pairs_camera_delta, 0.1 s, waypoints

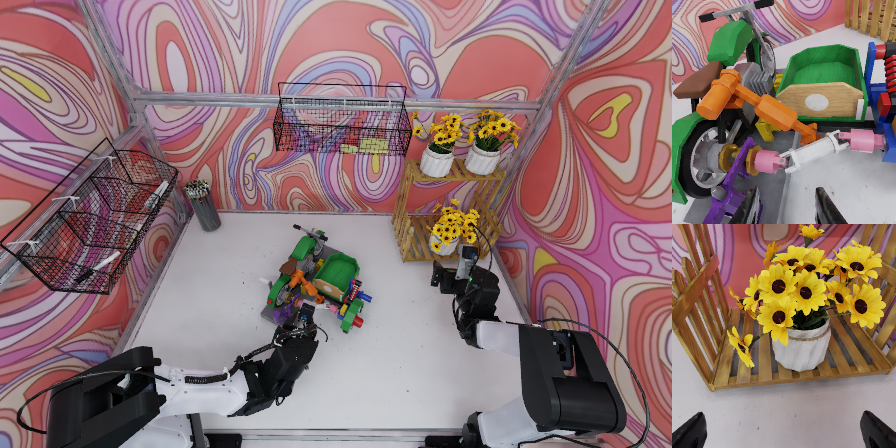R 337 119 858, 5 -50 87, 100 5 -2, 93. L -82 240 756, 17 -45 88, 93 37 1, 33. Camera 818, 2 -70 -72

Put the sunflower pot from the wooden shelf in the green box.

R: position x=+12 y=-1 z=+4 rotation rx=+3.2 ry=+1.2 rz=+2.3 grip=+1 | L: position x=+1 y=+0 z=+0 rotation rx=+0.1 ry=-0.1 rz=+0.1 grip=-2
